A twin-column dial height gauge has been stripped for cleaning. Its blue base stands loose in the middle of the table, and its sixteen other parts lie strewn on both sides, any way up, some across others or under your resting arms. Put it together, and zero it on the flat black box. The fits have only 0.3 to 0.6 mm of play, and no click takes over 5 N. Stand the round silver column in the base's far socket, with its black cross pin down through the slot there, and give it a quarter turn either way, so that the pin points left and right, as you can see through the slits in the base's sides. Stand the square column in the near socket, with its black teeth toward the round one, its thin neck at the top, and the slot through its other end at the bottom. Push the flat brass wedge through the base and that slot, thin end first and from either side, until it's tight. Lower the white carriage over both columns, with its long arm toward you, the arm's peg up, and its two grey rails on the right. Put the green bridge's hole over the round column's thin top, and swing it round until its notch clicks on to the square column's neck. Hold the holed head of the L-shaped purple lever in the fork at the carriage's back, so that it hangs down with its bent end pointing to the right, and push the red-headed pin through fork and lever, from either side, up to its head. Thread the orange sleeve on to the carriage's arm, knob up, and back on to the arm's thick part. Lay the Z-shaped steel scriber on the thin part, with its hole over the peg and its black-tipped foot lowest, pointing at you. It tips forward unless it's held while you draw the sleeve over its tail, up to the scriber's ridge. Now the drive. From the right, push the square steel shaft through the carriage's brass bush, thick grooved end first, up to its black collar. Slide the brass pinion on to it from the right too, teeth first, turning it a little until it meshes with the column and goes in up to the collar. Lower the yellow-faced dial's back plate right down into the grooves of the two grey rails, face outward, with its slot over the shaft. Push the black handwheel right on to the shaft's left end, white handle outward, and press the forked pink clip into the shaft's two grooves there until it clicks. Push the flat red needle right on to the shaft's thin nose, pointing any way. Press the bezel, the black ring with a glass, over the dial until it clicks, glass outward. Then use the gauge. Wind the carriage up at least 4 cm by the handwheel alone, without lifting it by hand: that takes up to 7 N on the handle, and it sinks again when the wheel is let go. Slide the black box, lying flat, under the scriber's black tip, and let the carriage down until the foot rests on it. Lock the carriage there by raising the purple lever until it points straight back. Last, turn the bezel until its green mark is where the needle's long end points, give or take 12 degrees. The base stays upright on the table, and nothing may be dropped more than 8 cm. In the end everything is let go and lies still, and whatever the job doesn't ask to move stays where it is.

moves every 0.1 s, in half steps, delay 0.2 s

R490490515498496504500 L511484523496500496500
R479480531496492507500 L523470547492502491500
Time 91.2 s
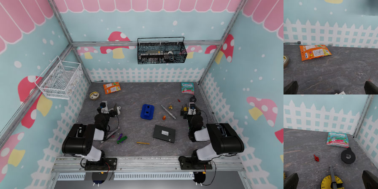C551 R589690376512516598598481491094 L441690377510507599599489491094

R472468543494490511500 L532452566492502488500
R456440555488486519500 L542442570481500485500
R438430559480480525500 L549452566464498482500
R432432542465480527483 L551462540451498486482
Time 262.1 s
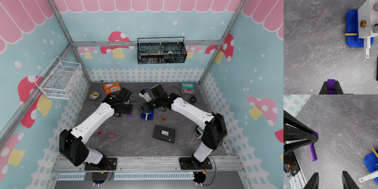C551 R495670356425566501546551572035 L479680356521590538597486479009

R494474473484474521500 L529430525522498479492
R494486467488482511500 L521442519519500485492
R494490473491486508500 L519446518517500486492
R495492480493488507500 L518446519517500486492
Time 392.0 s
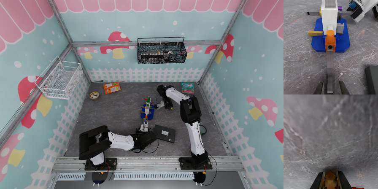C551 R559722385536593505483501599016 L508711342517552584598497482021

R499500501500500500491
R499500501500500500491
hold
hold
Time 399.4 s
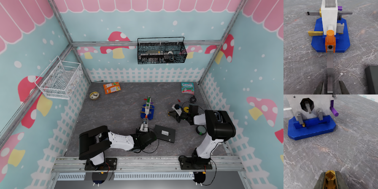C551 R554711369421543543547499588016 L508711342517552584598497482022

R501508501
hold
hold
hold
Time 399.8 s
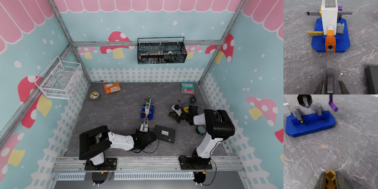C551 R555712369422545543548500588016 L508711342517552584598497482022

hold
R499500501500500500518
R499500501500500500518
R504488499500500500515
R510476496
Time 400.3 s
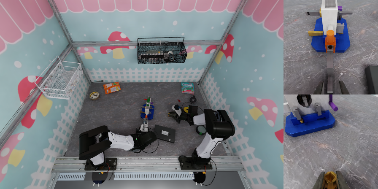C551 R555712369422545543548500588032 L508711342517552584598497482022

R517472492
R520468489
R521468491
R517472489
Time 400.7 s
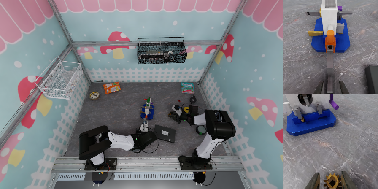C551 R556712368423546543549500587033 L508711342517552584598497482022

R513472488
R512470489503496503500
R512468489504496502500
R509470492506496503500
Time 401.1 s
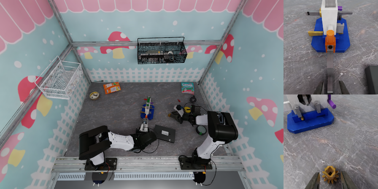C551 R559711367423547543550501587033 L508711342517552584598497482022

R506472495506496503500
R502476496504496504500
R500476497504496504500
R500474500504496504500
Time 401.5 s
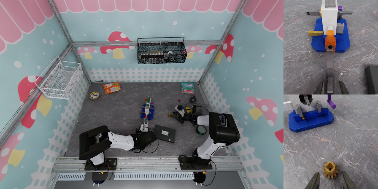C551 R560710366423547543550500587033 L508711342517552584598497482022

R500474500504496504500
R500478500506496503500
R500486500
R499496499
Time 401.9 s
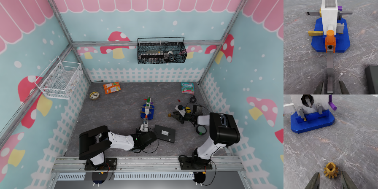C551 R560707366422546543548499587033 L508711342517552584598497482022

hold
hold
hold
R495486527500502494500
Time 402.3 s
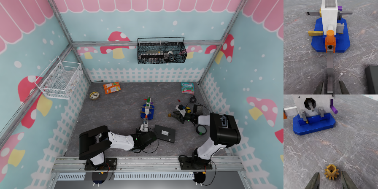C551 R560707365422545543548499588033 L508711342517552584598497482022

R489472552500504489500
R485460575500504483500
R487480551495506486500
R481484556485510478500
R474486569477516472500
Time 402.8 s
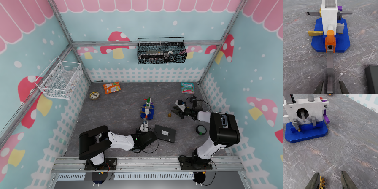C551 R558698376423545545546490588033 L508711342517552584598497482022

R464478578471518464500
R464492573466522458500
R476534536452526455500
R486562511445526453500
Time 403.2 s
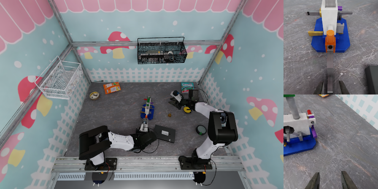C551 R551687389431556547547486587033 L508711342517552584598497482022

R497578489443524452500
R503578477446522449500
R508578468449520449505
R511576462452518449505
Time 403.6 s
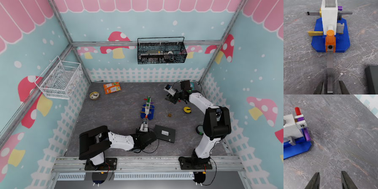C551 R546690393447576538552493585033 L508711342517552584598497482022

R517574454453514448500
R523572448455512446500
R526568443456508445500
R530564439458506444500
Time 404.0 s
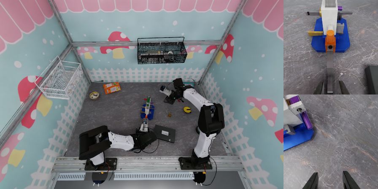C551 R545696389466591524554497584037 L508711342517552584598497482022

R534560437459504445500
R537556437462504445500
R538548439463502447500
R537542443467500451500
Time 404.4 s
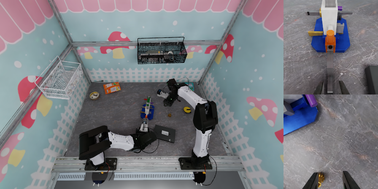C551 R547702382487599509554500584037 L508711342517552584598497482022

R531532457474500461500
R531528460477498464500
R529526464480498467500
R525526465480498467500
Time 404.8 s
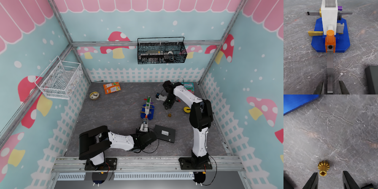C551 R549705377502600498553501585037 L508711342517552584598497482022

R521526469484498471500
R521524472484498471500
R522520471484498471500
R522520471482496470500
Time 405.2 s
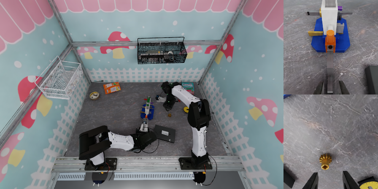C551 R551706374510599493551501586037 L508711342517552584598497482022

R522520471482496473500
R520520475485496476500
R516520479489498480500
R515518483489498483500
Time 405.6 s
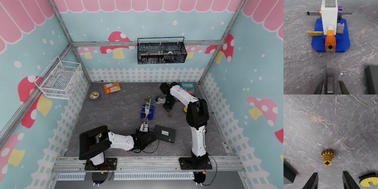C551 R552707372517598489550501587037 L508711342517552584598497482022

R512518486491498484500
R512518486492500486500
R510520488492500486500
R509516489493500487500
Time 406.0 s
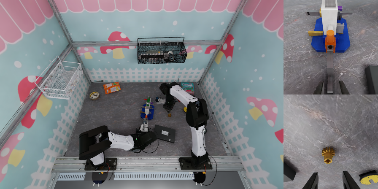C551 R552707372518598488550501587037 L508711342517552584598497482022

R507512490495500491500
R506504495
R503498497
hold
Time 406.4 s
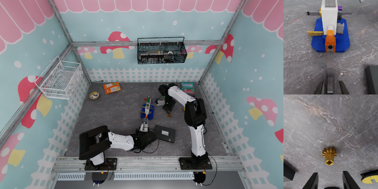C551 R553710370524596485550501587037 L508711342517552584598497482022

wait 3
R503512497
R507522496
R509528495
R506524503503502503500
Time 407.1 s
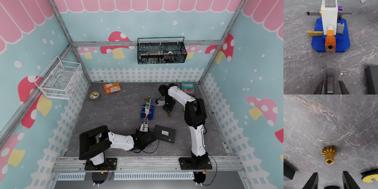C551 R554711369525595483550502587037 L508711342517552584598497482022

R504518510506502503500
R503514511507502504500
R503518509506500503500
R504518507
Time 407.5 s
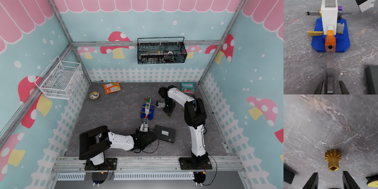C551 R555715368526595482550503587037 L508711342517552584598497482022

R504514510506500503500
R503510511506500503500
R503504511506502503500
R504502510506502503500
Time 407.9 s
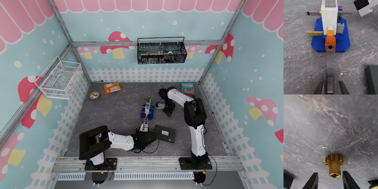C551 R555717367526595482550503587037 L508711342517552584598497482022

R504502510
R504502507
R505500509
R504500507
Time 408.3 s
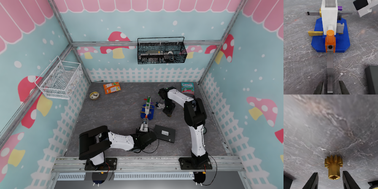C551 R555717368525595483550502587037 L508711342517552584598497482022

R501498507
R498496504
R499496501
R499496499
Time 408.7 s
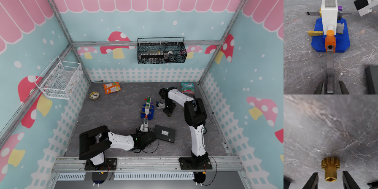C551 R556718369525596484551501586037 L508711342517552584598497482022

R499494499
R500494500
R499494501
R499494501
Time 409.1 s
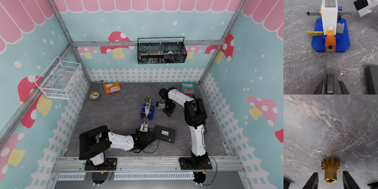C551 R556718368525596484551501586037 L508711342517552584598497482022

R499494501
R500496500
hold
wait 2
R500500500500498500469
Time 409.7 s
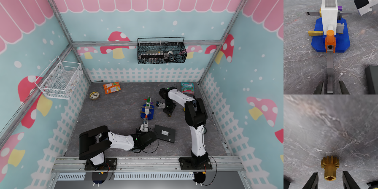C551 R556717369524596484551501586037 L508711342517552584598497482022

R500500500500498500469
R500500500500500500483
R500500500500500500491
R500500500500500500491
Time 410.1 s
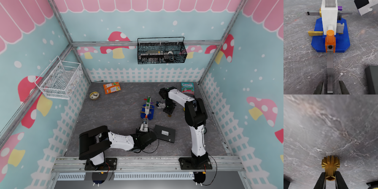C551 R556717369524596484550501586016 L508711342517552584598497482022

R500500500500500500491
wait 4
R500476500
R500450500
R493436504503500509490
R487430510505500520490
R481454515509498533490
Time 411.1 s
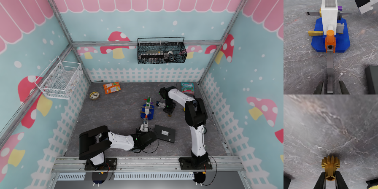C551 R555714369524596485550501587016 L508711342517552584598497482022

R475480518510498543490
R470500526514496547490
R461512531518492551490
R455508540524490554490
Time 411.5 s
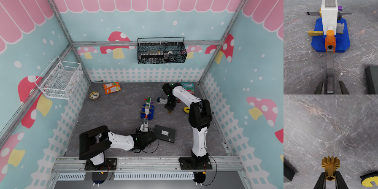C551 R554707371508599490550504586016 L508711342517552584598497482022

R452502548528488556490
R452492551534486556490
R453486552537484556490
R456480550540482553490
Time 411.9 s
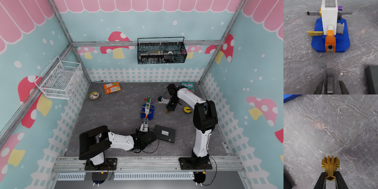C551 R551708374486599499546507589016 L508711342517552584598497482022

R458472551541480552490
R459466550545480551490
R462460547545478551490
R464456540548476548490
